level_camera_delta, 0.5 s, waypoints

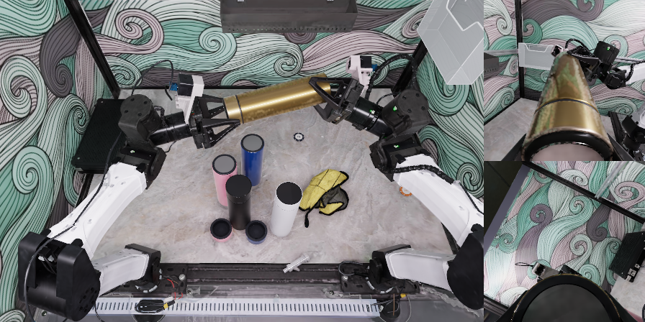R 146 446 479, -88 -20 42, 1 89 45, 64. L -31 472 434, 97 -8 24, 23 -9 -97, 63. Camera 858, -1 83 55, 100 1 0

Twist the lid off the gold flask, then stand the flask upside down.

R498501499500499500483 L484499494402511476484
